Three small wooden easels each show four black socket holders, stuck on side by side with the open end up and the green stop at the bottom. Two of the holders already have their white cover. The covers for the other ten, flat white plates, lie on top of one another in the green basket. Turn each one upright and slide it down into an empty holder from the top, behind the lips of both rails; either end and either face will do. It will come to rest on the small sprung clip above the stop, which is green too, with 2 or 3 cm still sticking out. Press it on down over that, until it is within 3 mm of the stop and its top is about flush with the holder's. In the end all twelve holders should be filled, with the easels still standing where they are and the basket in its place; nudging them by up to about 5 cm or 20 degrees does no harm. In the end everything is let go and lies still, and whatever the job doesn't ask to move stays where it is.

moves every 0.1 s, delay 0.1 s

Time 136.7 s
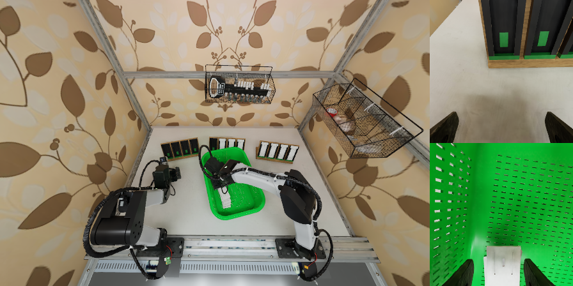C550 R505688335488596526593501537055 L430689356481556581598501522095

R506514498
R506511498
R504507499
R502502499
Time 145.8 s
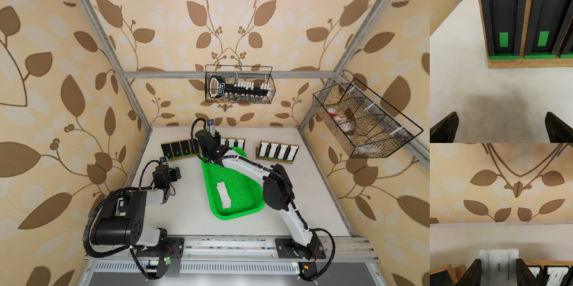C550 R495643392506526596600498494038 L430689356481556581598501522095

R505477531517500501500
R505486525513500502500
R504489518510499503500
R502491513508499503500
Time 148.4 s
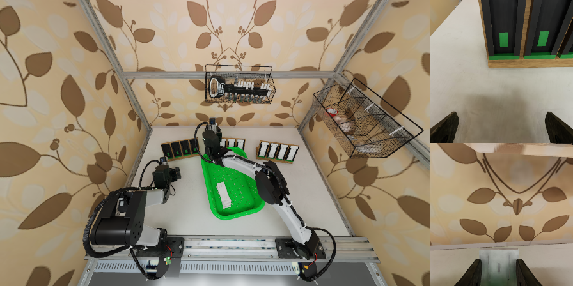C550 R497645403506508599600500494038 L430689356481556581598501522095

R500515502
R500518501
R501519500
R500522495
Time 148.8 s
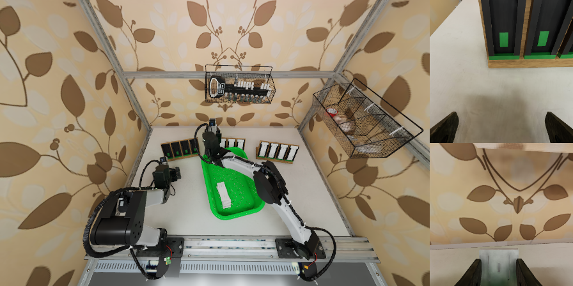C550 R497648404507508599600501493038 L430689356481556581598501522095

R500525491
R500522492
R500519493
R500515493
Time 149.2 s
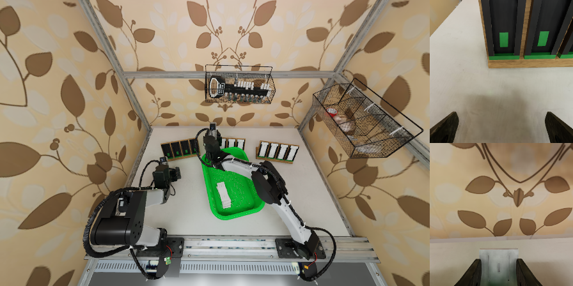C550 R497654402506508599600500494038 L430689356481556581598501522095

R500516493
R500517493
R500515493
R500513494
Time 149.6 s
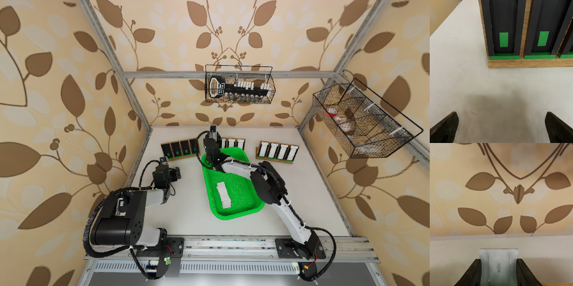C550 R497657401506508600600501494038 L430689356481556581598501522095

R500513494
R500514493
R500515493
R500513493
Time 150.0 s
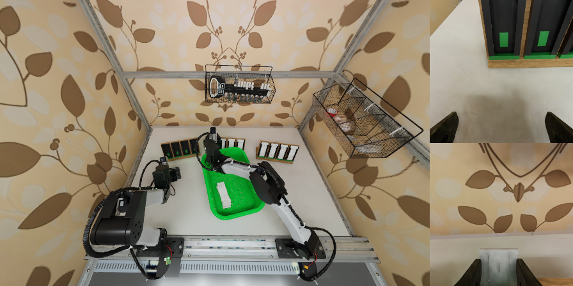C550 R497658401505507600600501495038 L430689356481556581598501522095

R500511494
R500509495
R500509495
R500509495
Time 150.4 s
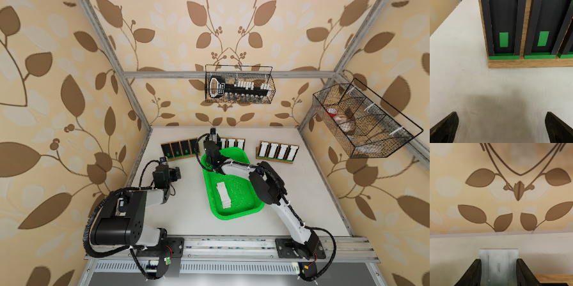C550 R497659400505507600600501495038 L430689356481556581598501522095

R500508496
R501506497
R501502499
hold
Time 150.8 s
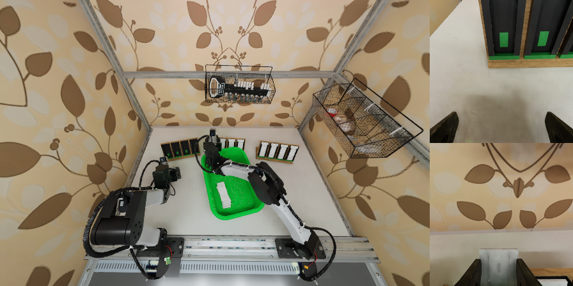C550 R497661399506508599600500494038 L430689356481556581598501522095

hold
hold
R501500500500500500516
R501500500500500500516
R500500500500500500510
